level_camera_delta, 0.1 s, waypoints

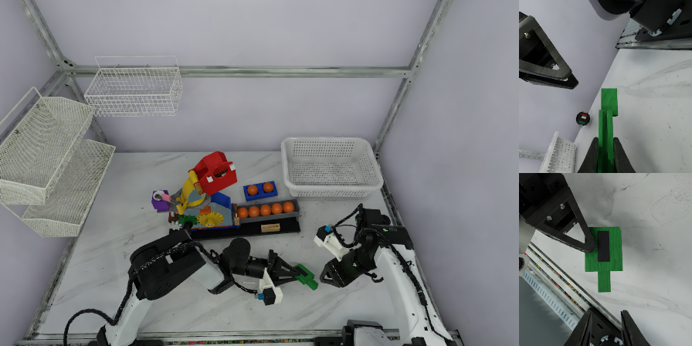R 193 755 278, -46 89 2, 75 38 54, 28. L 116 811 304, 98 10 -15, -16 89 -43, 12. Camera 891, 1 76 65, 100 -1 0

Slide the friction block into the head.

R501499496498499501502 L500500500501499500488
